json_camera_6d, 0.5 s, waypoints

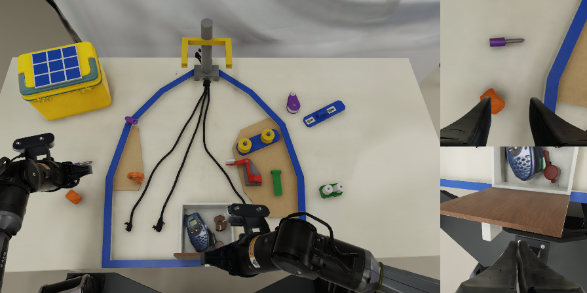R 17 230 607, -41 41 81, 91 16 38, 0. L -376 70 729, -12 8 99, 97 -19 14, 30. Camera 857, 5 -42 -90
{"right": {"position": [0.017, 0.230, 0.607], "rotation": [-0.025, -0.898, 0.440, 0.912, 0.159, 0.378], "gripper": 0.000}, "left": {"position": [-0.376, 0.070, 0.729], "rotation": [-0.197, -0.979, 0.050, 0.972, -0.189, 0.136], "gripper": 0.030}}

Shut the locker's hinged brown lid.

{"right": {"position": [0.013, 0.243, 0.627], "rotation": [-0.044, -0.884, 0.466, 0.926, 0.139, 0.351], "gripper": 0.000}, "left": {"position": [-0.376, 0.069, 0.729], "rotation": [-0.199, -0.979, 0.050, 0.972, -0.191, 0.137], "gripper": 0.030}}
